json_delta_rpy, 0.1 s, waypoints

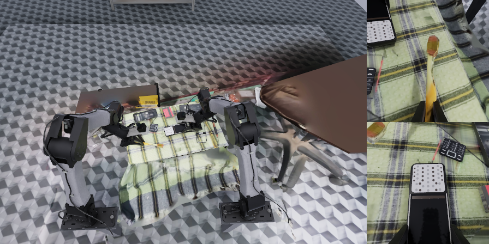R 408 -69 23, -8 73 -68, 97 22 12, 47. L 318 126 40, -13 -69 -71, -99 10 8, 11. Camera -160 -34 930, 55 -4 -83, -4 -100 2

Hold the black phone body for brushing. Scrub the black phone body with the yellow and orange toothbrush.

{"right": {"position": {"x": 38.6, "y": 31.5, "z": 57.4}, "rotation": {"roll": 9.0, "pitch": -17.1, "yaw": 1.9}, "grip": 0.01}, "left": {"position": {"x": 10.3, "y": -13.8, "z": 40.4}, "rotation": {"roll": -2.2, "pitch": 14.6, "yaw": 17.3}, "grip": 0.00}}
